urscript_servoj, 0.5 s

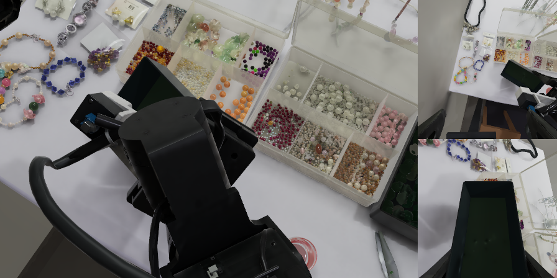R joints 43 84 43 -5 11 -35, 296 12 104, 62 34 -71, 78 -36 51, 71. L joints -17 79 99 -84 -6 -14, 277 165 318, 47 -2 -88, -2 -100 2, 92. Camera 132 -65 606, 32 10 -94, 31 -95 0
servoj([0.7574, 1.4733, 0.7439, -0.0882, 0.1864, -0.6162]) # right
rq_move(57) # right
servoj([-0.3015, 1.3702, 1.7359, -1.4664, -0.1101, -0.2508]) # left
rq_move(0) # left

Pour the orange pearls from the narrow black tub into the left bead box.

servoj([0.7981, 1.6239, 0.5693, 0.3290, -0.0404, -0.1818]) # right
rq_move(86) # right
